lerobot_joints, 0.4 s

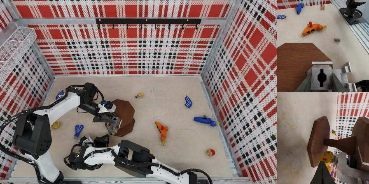R joints 79 145 112 -69 68 16, 244 99 50, 89 -27 -36, 33 -15 93, 0. L joints -19 105 80 -58 56 81, 291 58 155, -21 -81 -54, -97 24 1, 30. Camera -124 -61 876, 64 -1 -77, -1 -100 1
{"right_j1.pos": 78.6, "right_j2.pos": 145.2, "right_j3.pos": 111.8, "right_j4.pos": -69.0, "right_j5.pos": 67.9, "right_j6.pos": 15.9, "right_grip.pos": 0, "left_j1.pos": -18.9, "left_j2.pos": 105.3, "left_j3.pos": 79.6, "left_j4.pos": -58.0, "left_j5.pos": 56.4, "left_j6.pos": 81.3, "left_grip.pos": 33}

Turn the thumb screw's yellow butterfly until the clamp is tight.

{"right_j1.pos": 77.7, "right_j2.pos": 148.8, "right_j3.pos": 118.1, "right_j4.pos": -77.2, "right_j5.pos": 69.9, "right_j6.pos": 18.9, "right_grip.pos": 0, "left_j1.pos": -18.9, "left_j2.pos": 105.3, "left_j3.pos": 79.6, "left_j4.pos": -58.0, "left_j5.pos": 56.4, "left_j6.pos": 81.3, "left_grip.pos": 0}
